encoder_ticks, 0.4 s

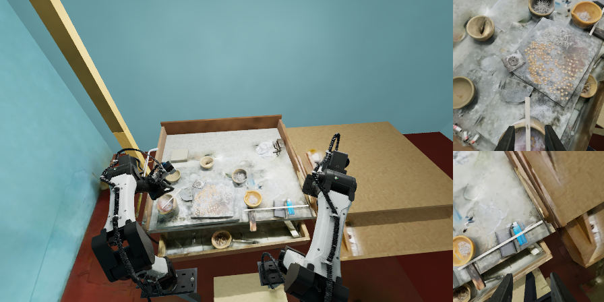R joints -30 63 78 -75 0 0, 208 -349 266, 43 -25 -87, -50 -87 0, 36. L joints 19 86 78 -71 40 73, 308 220 210, 34 -56 -75, -85 -53 1, 28. Camera -128 5 878, 68 -5 -73, -8 -100 -1
1704,2760,2932,1190,2047,2045,36,2260,3022,2930,1239,2500,2877,28

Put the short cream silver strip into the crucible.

1704,2760,2932,1190,2047,2045,36,2259,3022,2934,1238,2500,2877,28
